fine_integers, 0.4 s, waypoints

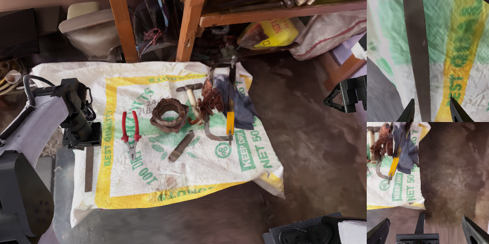R 270 -357 306, 45 -1 -89, -2 -100 0, 92. L 394 297 59, -3 7 -100, -4 -100 -7, 46. Camera 73 58 679, 49 -10 -87, -20 -98 0
26993,-35704,30598,30565,-283,7219,9180,39440,29656,5918,-30684,641,469,4591

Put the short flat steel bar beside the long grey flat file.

27006,-35703,30614,30562,-285,7232,9180,38432,22136,8243,-30928,4312,-1425,4688
